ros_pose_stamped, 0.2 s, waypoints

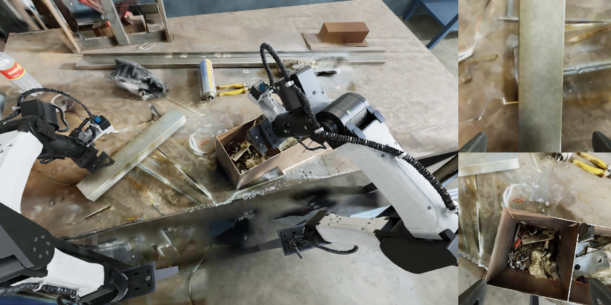R 283 -173 274, 50 25 -83, 47 -88 1, 94. L 385 308 128, 24 -29 -93, -79 -61 -1, 93. Camera 4 7 751, 43 -14 -89, -23 -97 4
right_pose: {position: {x: 0.2827, y: -0.1728, z: 0.2738}, orientation: {x: -0.927, y: -0.232, z: -0.286, w: 0.066}}
right_gripper: {position: 0.0940}
left_pose: {position: {x: 0.3846, y: 0.3084, z: 0.1281}, orientation: {x: 0.880, y: -0.434, z: 0.175, w: 0.078}}
left_gripper: {position: 0.0929}

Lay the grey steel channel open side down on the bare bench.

right_pose: {position: {x: 0.2808, y: -0.1732, z: 0.2726}, orientation: {x: -0.928, y: -0.230, z: -0.288, w: 0.063}}
left_pose: {position: {x: 0.3801, y: 0.3014, z: 0.1458}, orientation: {x: 0.880, y: -0.420, z: 0.199, w: 0.099}}
left_gripper: {position: 0.0938}
